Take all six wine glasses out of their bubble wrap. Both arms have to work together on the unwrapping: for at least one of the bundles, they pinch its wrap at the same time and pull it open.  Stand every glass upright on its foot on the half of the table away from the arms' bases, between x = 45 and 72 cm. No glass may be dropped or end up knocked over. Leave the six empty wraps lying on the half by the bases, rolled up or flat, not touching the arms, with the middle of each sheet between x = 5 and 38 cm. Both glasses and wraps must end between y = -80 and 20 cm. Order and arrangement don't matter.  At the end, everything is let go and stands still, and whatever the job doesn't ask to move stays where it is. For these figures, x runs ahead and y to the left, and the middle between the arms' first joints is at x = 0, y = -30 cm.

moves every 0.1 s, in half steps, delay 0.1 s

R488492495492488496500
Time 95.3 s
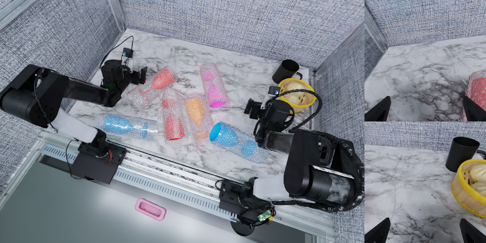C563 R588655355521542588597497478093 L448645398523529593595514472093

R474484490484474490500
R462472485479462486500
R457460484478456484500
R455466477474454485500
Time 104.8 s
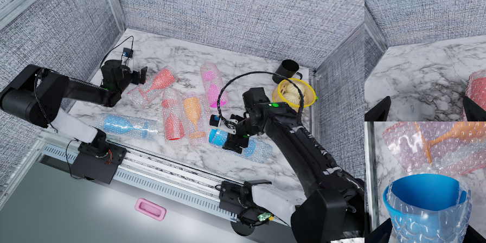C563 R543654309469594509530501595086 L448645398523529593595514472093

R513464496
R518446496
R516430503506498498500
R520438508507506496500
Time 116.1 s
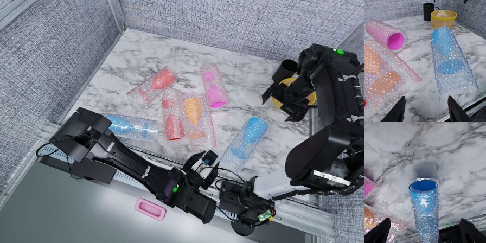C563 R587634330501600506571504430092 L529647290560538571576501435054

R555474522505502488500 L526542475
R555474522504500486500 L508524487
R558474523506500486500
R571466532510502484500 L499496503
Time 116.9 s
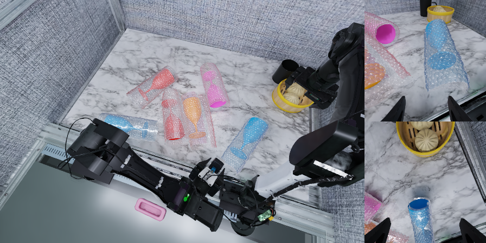C563 R604621337513597519568505426092 L534653286560539570577499436054

R561476527508502485500 L496500506505498503500
R562476528510502484500 L495500504505498503500
R565474534512502484500 L495500504505498503500
R574468541513502483500 L496500506505498503500
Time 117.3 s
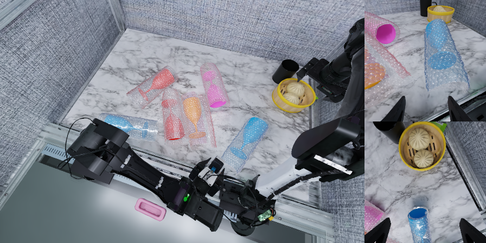C563 R612615341520595525566506425092 L533653286559539571577499436054

R565476534512502484500 L497500505505498503500
R558482530510502484500 L497500503505500503500
R551488528508502487500 L497500503505500503500
R552484532508502487500 L497500503505498503500
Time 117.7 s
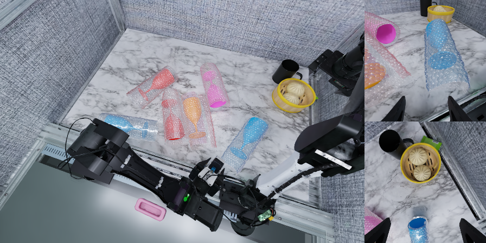C563 R619610344525592531565507424092 L533653286559539571577499436054

R550488530508502487500 L497500505505498503500
R544492526506500487500 L497500503505498503500
R536496522505500488500 L497500503505500503500
R536494522505500488500 L497500503505500503500
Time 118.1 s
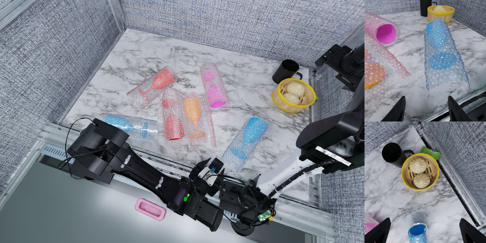C563 R624607347529590534564508424092 L533653286559539571577499436054

R537494524505500490500 L497500503505498503500
R539494523505502490500 L497500505505498503500
R538496521505502490500 L497500503505498503500
R529502518503500491500 L497500503505500503500
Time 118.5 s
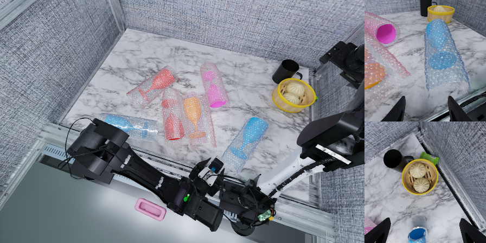C563 R627605348531588536564509423092 L533653286559539571577499436054

R524504517502500493500 L497500503505500503500
R523504518502500493500 L497500503505500503500
R522506516500500494500 L497500503505498503500
R521506514500500494500 L497500505505498503500
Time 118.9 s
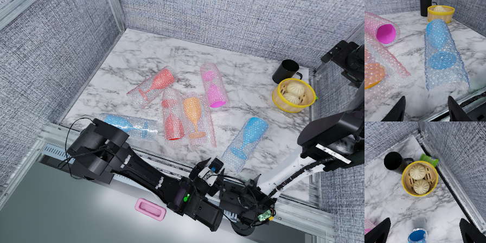C563 R627604348532588536563509423092 L533653286559539571577499436054

R521506514500500494500 L497500503505498503500
R521508512500500494500 L497500503505500503500
R521508512500500494500 L497500503505500503500
R521508512500500494500 L497500503
R521508512500500494500 L497500503
R521508512500500494500 L497500503
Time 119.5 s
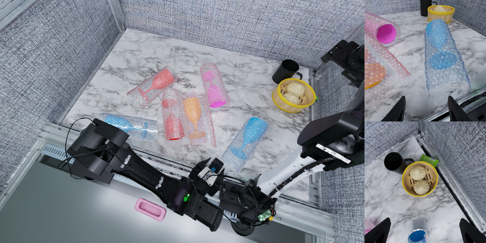C563 R628604349532587537564509423092 L533653286559539571577500436054

R518508511 L497500503
R514510510 L497500503
R506506506 L497500503
R503502503 L497500503
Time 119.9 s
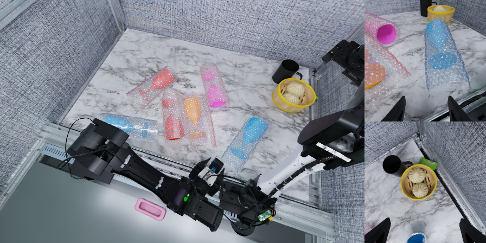C563 R630605350534587537564508423092 L533653286559539571577500436054

L497502503
L497502503
hold
L498504501
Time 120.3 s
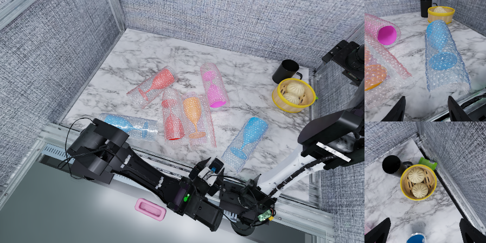C563 R630605350534587537564507423092 L533653286559538571577501436054

L498504501
L498504501
L498504501
L498504501
L498504501
L498504501
L514522504500496500500
L530540507501492502500
L540544514500490500500
L545534521497490497500
L541514535496492493500
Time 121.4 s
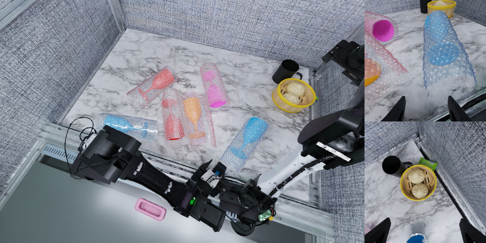C563 R630605350534587537564507423092 L536661286556538573578506437054

L544502538494494489500
L544500532494498489500
L540504527495500491500
L531506517496502495500
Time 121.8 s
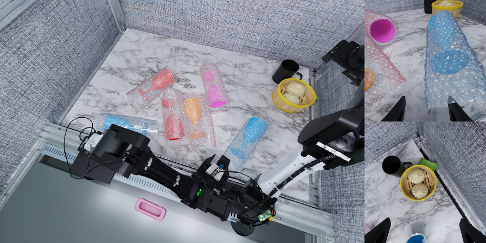C563 R630605350534587537564507423092 L540662292554537575580504440054

L523508512495502497500
L516508505495502497472
L513506502493502498472
L511508503493502498484
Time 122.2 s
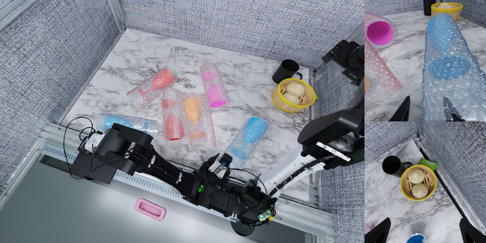C563 R630605350534587537564507423092 L542663294555536576580504440034

L509506503494502500500
L509506503494502500500
L509506503494500500500
L509508503493500498475
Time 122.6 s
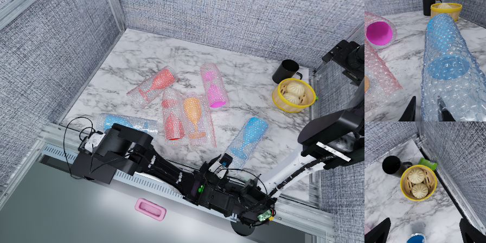C563 R630605350534587537564507423092 L543663294555536575580504440026

L509506503493500498475
L509506503493500498490
L509506501493502498500
L509506501493502498500
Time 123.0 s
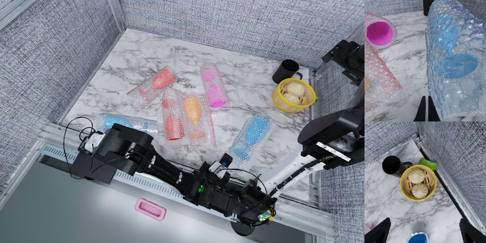C563 R630605350534587537564507423092 L543663294555535576580504440002

L509506501493502498500
L509506501493500498500
L509506501493500498500
L509504501493500498500
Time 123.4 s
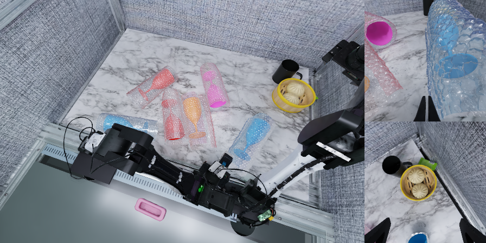C563 R630605350534587537564507423092 L543663294555535576580504440002

L509504501493502498500
L501486508493502498500
L494466514493500498500
L487446519494500500500
L485422519492502496500
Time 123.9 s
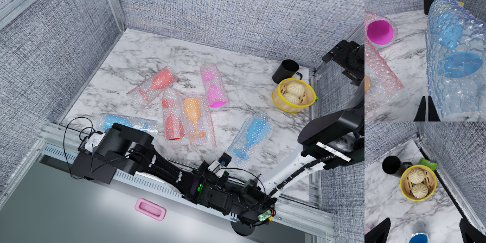C563 R630605350534587537564507423092 L541664295554536576580505440002

L483404520492502494500
L483402520494500494500
L488404516494500496500
L486408515
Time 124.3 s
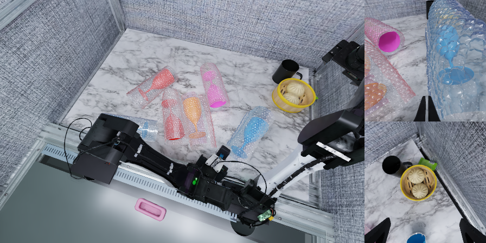C563 R630605350534587537564507423092 L539653298555537575580504440002

L486406515
L488400514494500496500
L492390513496500493500
L495382512499500490500
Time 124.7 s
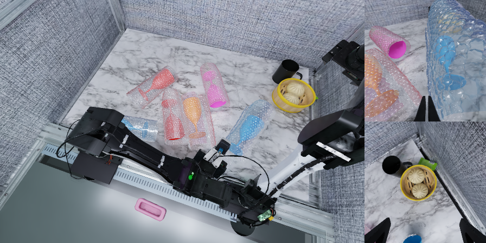C563 R630605350534587537564507423092 L536644300554537575580506440002

L495372510504502486500
L495364510509500482500
L494358513512500479500
L494352513516498478500
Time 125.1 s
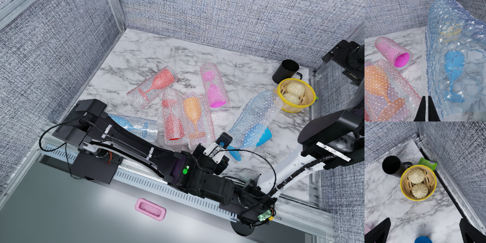C563 R630605350534587537564507423092 L535631300556534576579505439002

L495382510510498480500
L500410506505498482500
L501438502501500485500
L502450499498500486500
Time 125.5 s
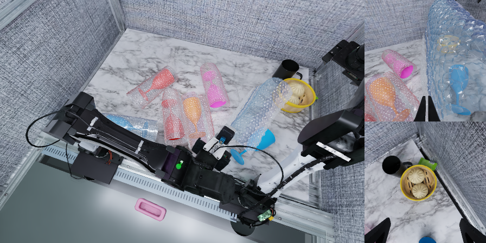C563 R630605350534587537564507423092 L534621302557527578579507439002

L500452500498500486500
L501454502498498486500
L501454502495498485500
L500454500495498485500
